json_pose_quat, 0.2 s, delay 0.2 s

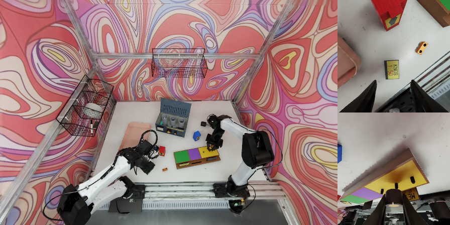R 235 -218 66, -26 15 -95, -47 -88 -1, 29. L 131 189 78, 15 -17 -97, -68 -73 3, 61. Camera -121 64 886, 64 -1 -77, -1 -100 0
{"right": {"position": [0.235, -0.218, 0.066], "rotation": [0.042, -0.958, 0.241, 0.148], "gripper": 0.029}, "left": {"position": [0.131, 0.189, 0.078], "rotation": [0.055, 0.925, -0.361, 0.100], "gripper": 0.061}}

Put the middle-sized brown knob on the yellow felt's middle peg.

{"right": {"position": [0.232, -0.218, 0.068], "rotation": [0.040, -0.956, 0.244, 0.156], "gripper": 0.013}, "left": {"position": [0.121, 0.202, 0.058], "rotation": [0.030, 0.934, -0.346, 0.077], "gripper": 0.062}}
